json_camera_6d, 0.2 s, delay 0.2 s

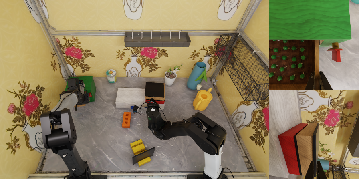R 108 69 926, 4 -66 75, 2 -75 -66, 4. L -327 67 975, -5 15 99, 100 -6 6, 7. Camera 894, 0 -65 -76
{"right": {"position": [0.108, 0.069, 0.926], "rotation": [-0.999, -0.045, 0.014, 0.024, -0.748, -0.663], "gripper": 0.004}, "left": {"position": [-0.327, 0.067, 0.975], "rotation": [-0.069, -0.987, 0.147, 0.996, -0.061, 0.063], "gripper": 0.007}}

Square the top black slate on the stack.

{"right": {"position": [0.106, 0.063, 0.935], "rotation": [-0.998, -0.051, 0.025, 0.023, -0.754, -0.656], "gripper": 0.003}, "left": {"position": [-0.327, 0.043, 0.999], "rotation": [-0.073, -0.983, 0.167, 0.996, -0.063, 0.060], "gripper": 0.000}}
